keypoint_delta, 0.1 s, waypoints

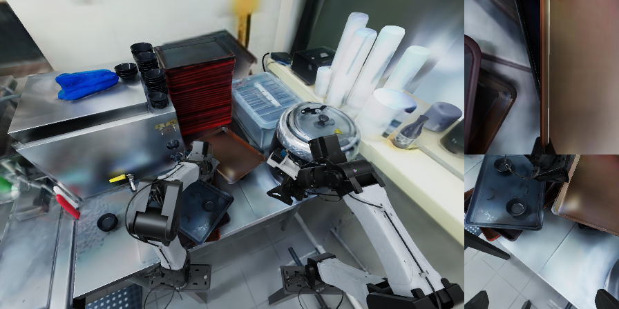R 147 536 339, -61 72 32, 47 1 88, 86. L -73 728 540, 26 77 58, 59 -60 54, 2. Camera 829, 1 76 65, 100 -2 0

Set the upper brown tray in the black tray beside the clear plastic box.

R501501501497498493501501501 L525490530467478532476475537
